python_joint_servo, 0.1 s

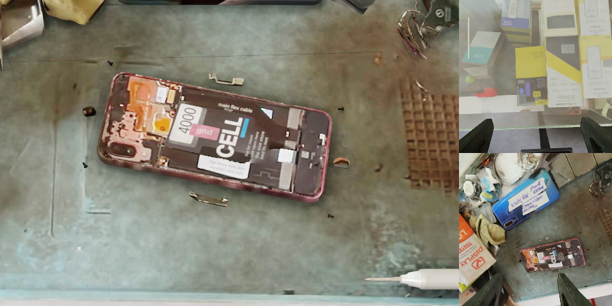R joints 23 112 105 -65 0 58, 407 -136 158, 27 12 -95, -53 -81 -26, 60. L joints 12 76 98 -84 7 11, 275 347 305, 47 -2 -88, -2 -100 1, 92. Camera 2 -4 700, 44 -15 -89, -7 -99 13
right.servo_j([0.403, 1.954, 1.825, -1.134, -0.003, 1.009])
right.gripper.move(0.060)
left.servo_j([0.204, 1.333, 1.707, -1.461, 0.115, 0.195])
left.gripper.move(0.092)

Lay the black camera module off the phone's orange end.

right.servo_j([0.398, 1.930, 1.828, -1.132, -0.004, 1.003])
